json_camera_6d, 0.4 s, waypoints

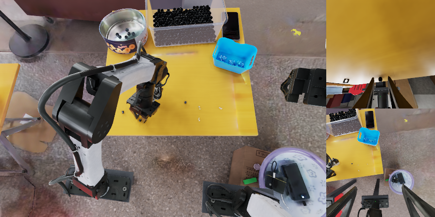R 312 -42 421, 9 -13 99, 99 13 -8, 92. L -83 37 730, -17 65 74, 85 47 -22, 26. Camera 713, -4 -33 -94
{"right": {"position": [0.312, -0.042, 0.421], "rotation": [0.121, -0.983, -0.140, 0.988, 0.133, -0.078], "gripper": 0.092}, "left": {"position": [-0.083, 0.037, 0.730], "rotation": [0.494, -0.596, 0.633, 0.854, 0.471, -0.223], "gripper": 0.026}}

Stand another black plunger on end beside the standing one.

{"right": {"position": [0.312, -0.042, 0.421], "rotation": [0.121, -0.983, -0.140, 0.988, 0.132, -0.078], "gripper": 0.092}, "left": {"position": [-0.085, 0.037, 0.731], "rotation": [0.491, -0.604, 0.628, 0.857, 0.466, -0.222], "gripper": 0.026}}
